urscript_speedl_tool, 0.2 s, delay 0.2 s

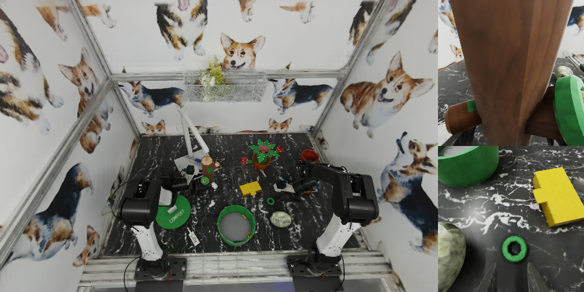R 279 840 411, -70 71 -8, -11 0 99, 31. L -62 764 463, 96 7 25, 25 -2 -97, 76. Camera 893, -1 75 66, 100 1 0

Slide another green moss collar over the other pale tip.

speedl(in_tool([0.000, 0.000, 0.000, 0.00, 0.00, 0.00]), a=5) # right
rq_move(169) # right
speedl(in_tool([-0.001, 0.001, -0.002, 0.00, 0.00, 0.00]), a=5) # left
rq_move(54) # left
